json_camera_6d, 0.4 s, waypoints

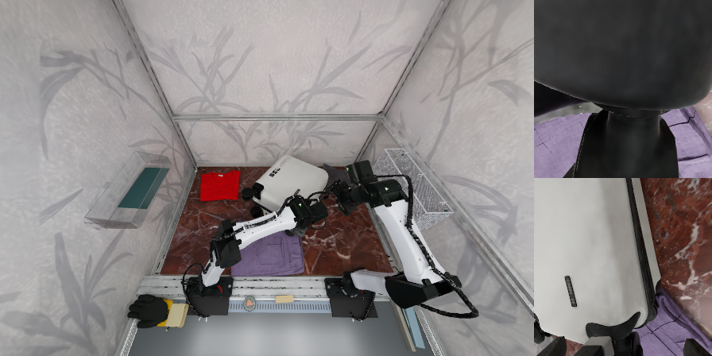R 269 85 693, -21 21 96, 58 81 -5, 78. L 111 209 761, -2 33 94, 84 52 -16, 44. Camera 892, -1 -64 -77
{"right": {"position": [0.269, 0.085, 0.693], "rotation": [0.785, -0.548, 0.291, 0.584, 0.811, -0.047], "gripper": 0.078}, "left": {"position": [0.111, 0.209, 0.761], "rotation": [0.549, -0.785, 0.288, 0.836, 0.525, -0.163], "gripper": 0.044}}

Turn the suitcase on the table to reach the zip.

{"right": {"position": [0.269, 0.085, 0.693], "rotation": [0.786, -0.546, 0.291, 0.582, 0.812, -0.048], "gripper": 0.079}, "left": {"position": [0.132, 0.197, 0.766], "rotation": [0.449, -0.857, 0.252, 0.893, 0.439, -0.096], "gripper": 0.000}}
